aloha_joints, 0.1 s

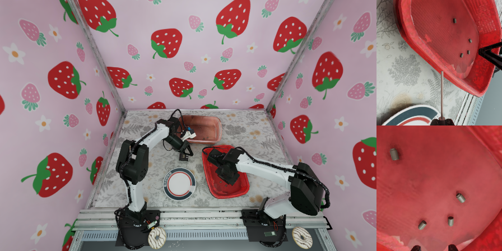R joints 50 85 58 -65 7 93, 166 -135 76, 6 -10 -99, -68 -73 3, 22. L joints -23 110 86 -65 49 17, 283 47 133, -29 -71 -64, -52 -45 73, 4. Camera -124 63 878, 63 0 -77, -1 -100 0
[-0.401, 1.924, 1.504, -1.141, 0.861, 0.304, 0.05, 0.877, 1.488, 1.011, -1.131, 0.117, 1.631, 0.24]

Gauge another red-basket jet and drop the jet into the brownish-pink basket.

[-0.401, 1.924, 1.504, -1.141, 0.861, 0.304, 0.00, 0.886, 1.481, 0.983, -1.158, 0.098, 1.637, 0.24]
